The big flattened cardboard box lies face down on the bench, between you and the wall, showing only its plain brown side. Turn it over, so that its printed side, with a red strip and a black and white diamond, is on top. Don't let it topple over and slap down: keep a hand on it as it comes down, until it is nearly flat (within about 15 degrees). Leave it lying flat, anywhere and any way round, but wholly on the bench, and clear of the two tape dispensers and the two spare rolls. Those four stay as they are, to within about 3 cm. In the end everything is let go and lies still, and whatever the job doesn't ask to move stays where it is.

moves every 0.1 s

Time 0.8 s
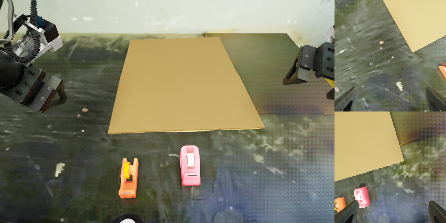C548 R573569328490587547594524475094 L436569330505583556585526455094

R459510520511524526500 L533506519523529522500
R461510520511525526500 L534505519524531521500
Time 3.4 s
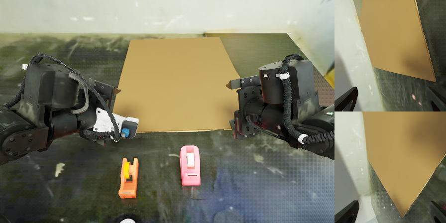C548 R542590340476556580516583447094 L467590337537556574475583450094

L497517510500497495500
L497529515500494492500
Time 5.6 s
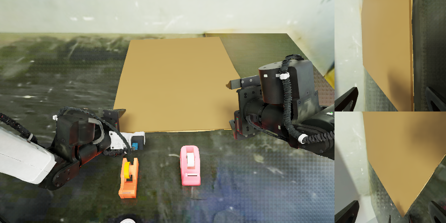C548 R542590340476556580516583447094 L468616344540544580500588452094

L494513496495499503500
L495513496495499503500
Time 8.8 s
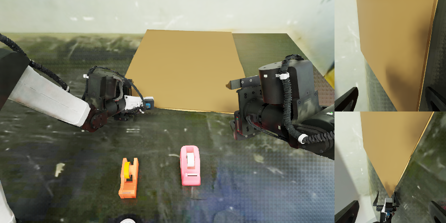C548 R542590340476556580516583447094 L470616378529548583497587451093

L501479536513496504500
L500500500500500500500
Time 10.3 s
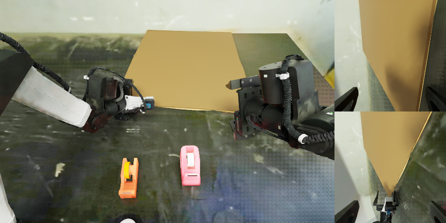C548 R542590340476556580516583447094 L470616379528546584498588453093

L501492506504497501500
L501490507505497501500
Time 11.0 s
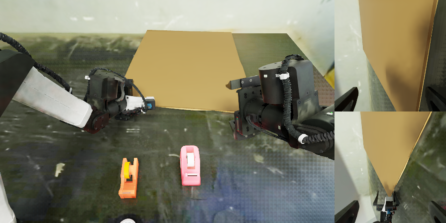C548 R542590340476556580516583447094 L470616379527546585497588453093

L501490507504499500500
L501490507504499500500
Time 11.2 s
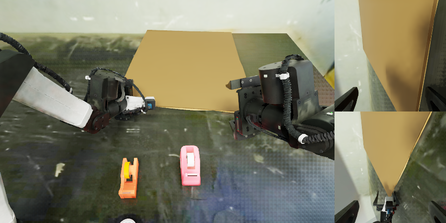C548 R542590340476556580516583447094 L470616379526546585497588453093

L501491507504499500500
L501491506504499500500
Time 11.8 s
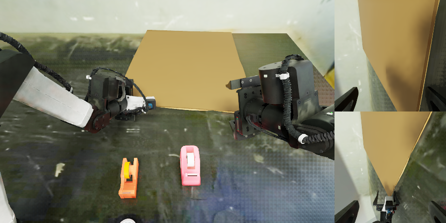C548 R542590340476556580516583447094 L470616379525546585497588453093

L501492505504500499500
L501492505504500499500
L501492505504500499500
L501492505504500499500
L501493505503500499500
L501493505503500499500
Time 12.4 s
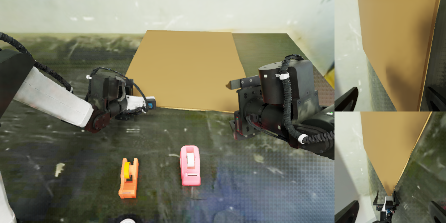C548 R542590340476556580516583447094 L470616379525546585497588453093

L501493504503500499500
L501493503503500499500
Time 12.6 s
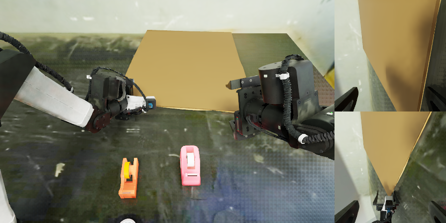C548 R542590340476556580516583447094 L470616380525546585497588454093

L501493503503500499500
L501493503503500499500
L501493503
L501493502
L501494502
L501494502
L501494502
L501494502
L501494502
L501494502
L501494502
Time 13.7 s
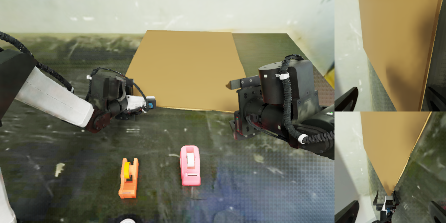C548 R542590340476556580516583447094 L470616380525545586497589454094

L501494502
L501494502
L501495502
L501495502
L501495501
L501495502
L501495501
L501495501
L501490501504500499500
L501484501506500500500
L501478501510500500500
L501472501513499500500
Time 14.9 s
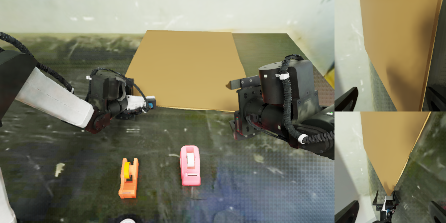C548 R542590340476556580516583447094 L470615380525543587496590456094

L501468501516499499490
L501465501517498499490
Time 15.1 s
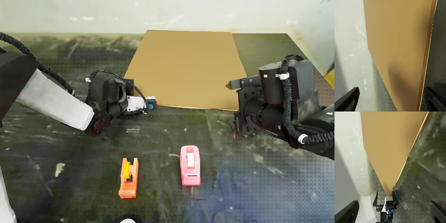C548 R542590340476556580516583447094 L471614379525540588496592460088

L500463503519498499483
L499463504520497499488
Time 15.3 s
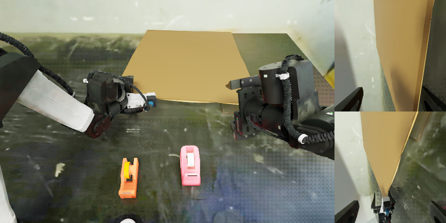C548 R542590340476556580516583447094 L470607381524529593498596471077

L500477500515498500479
L501493497510498502484
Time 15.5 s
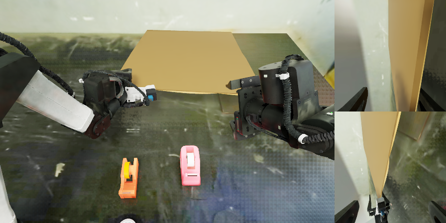C548 R542590340476556580516583447094 L470600383523517596500599483063

L501507497506498503477
L502517498502498504485
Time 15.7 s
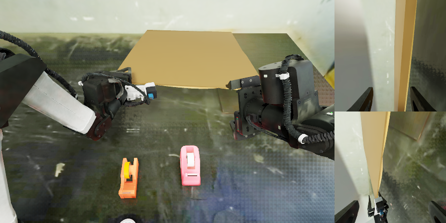C548 R542590340476556580516583447094 L470599384521511597500599489048

L502520500499499504480
L502519501498500504487
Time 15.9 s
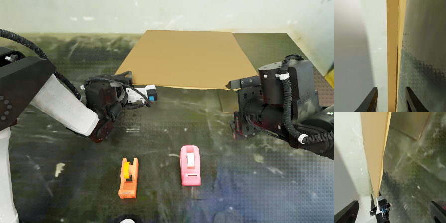C548 R542590340476556580516583447094 L470601384520510598499600490036

L504515500498501503493
L506512500497501503500
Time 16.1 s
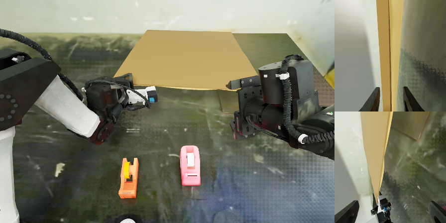C548 R542590340476556580516583447094 L470602384519509598499600491032

L506509499497502502500
L505508499496501502500
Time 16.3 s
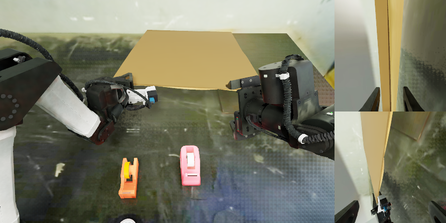C548 R542590340476556580516583447094 L470602384519508598499600492032

L506510499496502502500
L506511498495502502500
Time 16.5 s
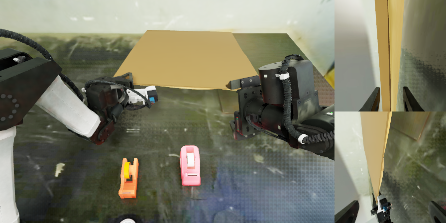C548 R542590340476556580516583447094 L470601385519508598499600492032

L505511499495501502500
L504511499495501502500
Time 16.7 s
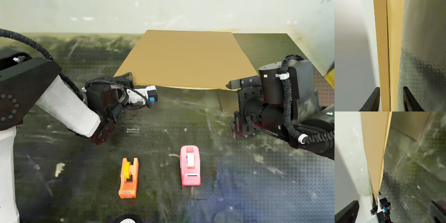C548 R542590340476556580516583447094 L470602385519509598498600491032

L503511499496501502500
L502509498496501502500
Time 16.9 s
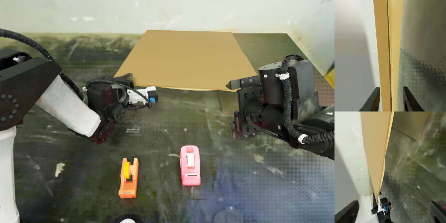C548 R542590340476556580516583447094 L470603385519510598498599490032

L502507498497501501500
L502505498
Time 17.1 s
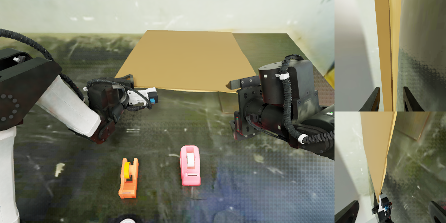C548 R542590340476556580516583447094 L470604385519512597497599488032

L502502499
hold
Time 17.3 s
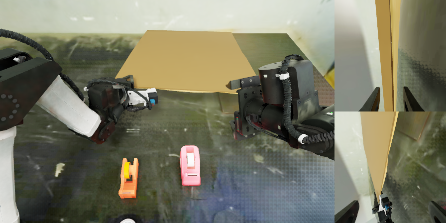C548 R542590340476556580516583447094 L470604384519513597496599488032

hold
hold
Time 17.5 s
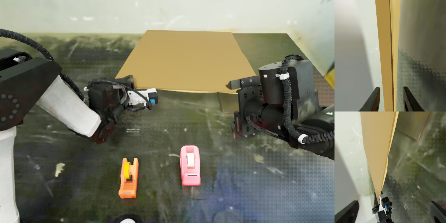C548 R542590340476556580516583447094 L470604384519513597496599487032

L501500498501501500480
L500501497501501500480
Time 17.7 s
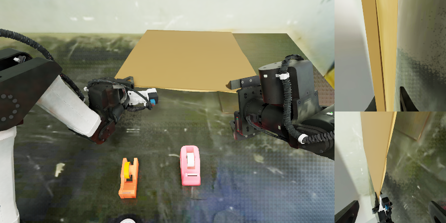C548 R542590340476556580516583447094 L470604384519513597496599487020

L499502495501500500477
L499502494501500500483
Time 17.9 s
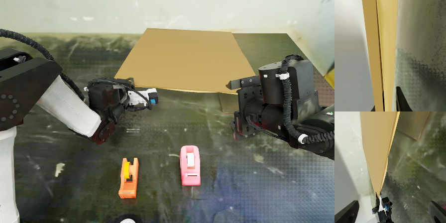C548 R542590340476556580516583447094 L470604384519513597496599488012

L498502494501500500488
L498502494501500500491
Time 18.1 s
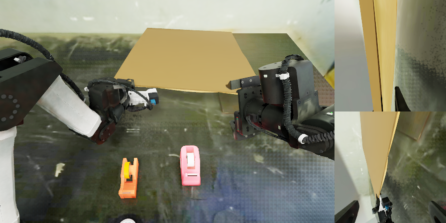C548 R542590340476556580516583447094 L470604384519513597496599488010

L498502494501500500491
L498502494501500500491
L498502494
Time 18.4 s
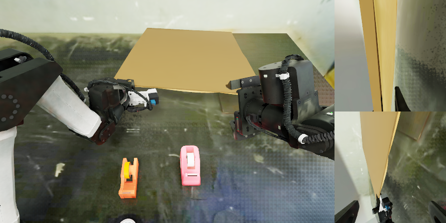C548 R542590340476556580516583447094 L470605384519513597496599488010

L498502495
L498501497
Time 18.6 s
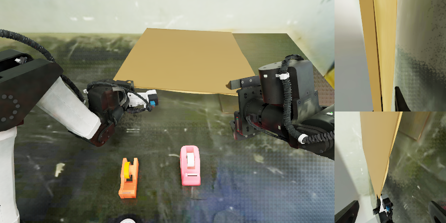C548 R542590340476556580516583447094 L470605383519513597496599488010

hold
hold
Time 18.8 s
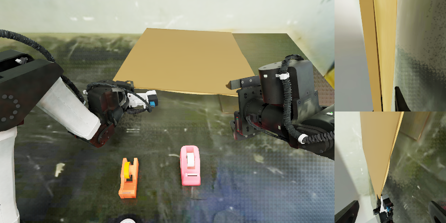C548 R542590340476556580516583447094 L470605383519512597496599488010

hold
hold
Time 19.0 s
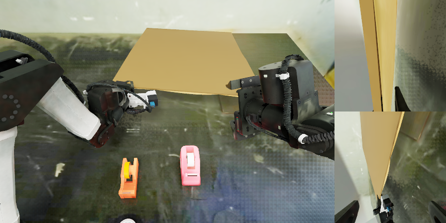C548 R542590340476556580516583447094 L470605383519512597496599488010

L500499499499500496490
L500498497499500493490
L500497494497499485491
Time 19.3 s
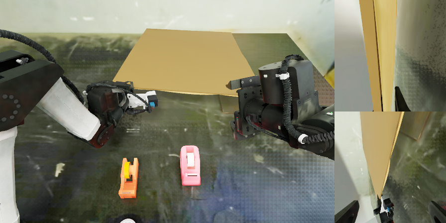C548 R542590340476556580516583447094 L469606382519513597498599487010

L500496491496498479491
L501492489495497472491
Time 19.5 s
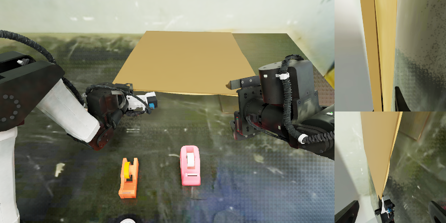C548 R542590340476556580516583447094 L469607381519513597501599486010

L500490487494496465491
L499489485493495459491
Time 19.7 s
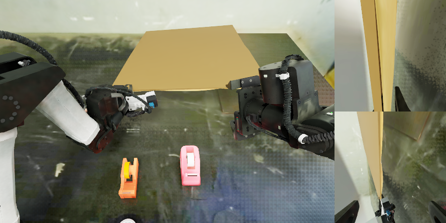C548 R542590340476556580516583447094 L469606379519512598512598486010

L498489483494495456491
L497491482494495454491
